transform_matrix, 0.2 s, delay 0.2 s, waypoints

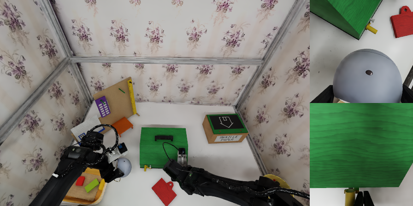R 244 -96 55, 59 -1 -81, 1 -100 2, 0. L 205 203 150, 18 -50 -85, -84 -52 13, 85. Camera -55 17 851, 69 4 -72, 5 -100 -1
right matrix: 0.807 0.007 0.591 0.244 0.017 -1.000 -0.010 -0.096 0.590 0.018 -0.807 0.055; gripper: 0.000
left matrix: 0.507 -0.844 0.175 0.205 -0.693 -0.520 -0.500 0.203 0.513 0.132 -0.848 0.150; gripper: 0.085

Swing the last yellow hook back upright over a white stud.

right matrix: 0.809 0.010 0.588 0.232 0.011 -1.000 0.002 -0.073 0.588 0.005 -0.809 0.105
left matrix: 0.899 -0.221 0.377 0.274 -0.207 -0.975 -0.079 0.251 0.385 -0.007 -0.923 0.203; gripper: 0.079
